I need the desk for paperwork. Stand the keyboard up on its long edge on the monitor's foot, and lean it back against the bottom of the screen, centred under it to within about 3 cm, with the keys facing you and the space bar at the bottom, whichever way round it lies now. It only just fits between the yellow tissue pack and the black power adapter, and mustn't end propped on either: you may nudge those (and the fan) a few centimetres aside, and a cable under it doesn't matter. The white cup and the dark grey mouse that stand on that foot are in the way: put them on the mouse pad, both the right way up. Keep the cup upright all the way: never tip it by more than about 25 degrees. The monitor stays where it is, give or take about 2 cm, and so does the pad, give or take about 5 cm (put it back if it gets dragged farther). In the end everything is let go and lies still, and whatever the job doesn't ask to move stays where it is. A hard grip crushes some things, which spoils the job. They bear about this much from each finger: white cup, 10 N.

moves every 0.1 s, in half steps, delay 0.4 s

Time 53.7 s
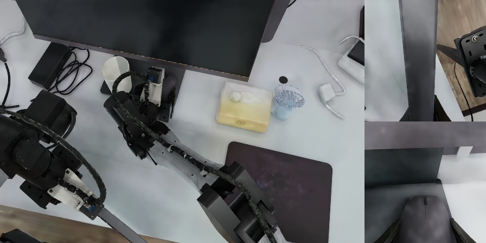C567 R486701364528536589595500470063 L447670286514599491442501419020

R483414408508494501500
R495410397511488502500
R536410408513480506500
R561408432519472513500
R575406452522466518500
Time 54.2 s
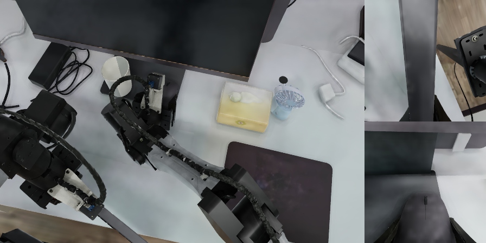C567 R487701355529542586595495471063 L447670286514599491442501419020

R574398468527462524500
R569396475529458523500
R564396474531456525500
R560396475531454523500
R559398477533452523500
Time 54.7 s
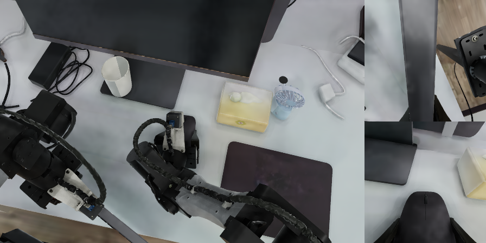C567 R503703330518549585598487487063 L447670286514599491442501419020

R561400479533450523500
R565404478534448520500
R569408479534446518500
R570414481535444516500
R572418481537440514500
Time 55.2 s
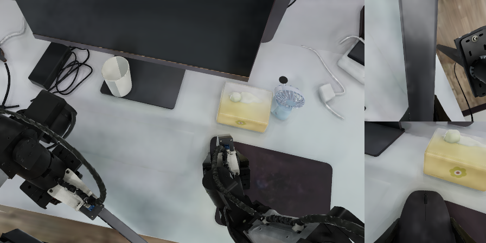C567 R527703316495554584599494510063 L447670286514599491442501419020

R571426479538436509500
R573434477538434505500
R570442473537430501500
R543466478536434497500
R516488485535440494500
